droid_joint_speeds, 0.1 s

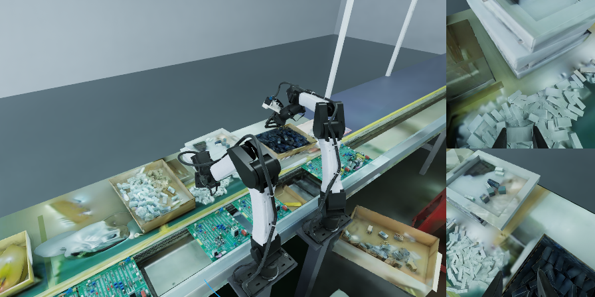R joints -28 122 112 -54 -41 -53, 496 -292 188, 61 44 -66, 58 -81 0, 33. L joints 1 102 52 3 21 21, 437 109 68, 65 -34 -68, -47 -88 -1, 25. Camera -310 550 824, 67 -48 -56, -58 -82 0

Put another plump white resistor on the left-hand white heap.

[0.00, 0.00, 0.00, 0.00, 0.00, 0.00, 0.64, -0.01, 0.08, -0.01, 0.06, -0.01, 0.01, 0.79]
